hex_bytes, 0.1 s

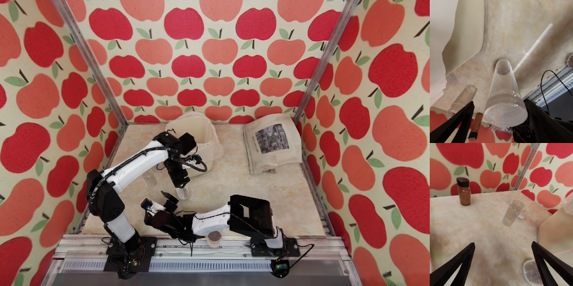R -248 754 293, -65 32 69, 62 -30 73, 93. L -157 708 384, -4 100 -1, 52 1 -86, 86. Camera 877, 1 77 64, 100 -1 0

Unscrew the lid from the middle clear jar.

78885A6DA8727BE7B50038038068017FA80A808149
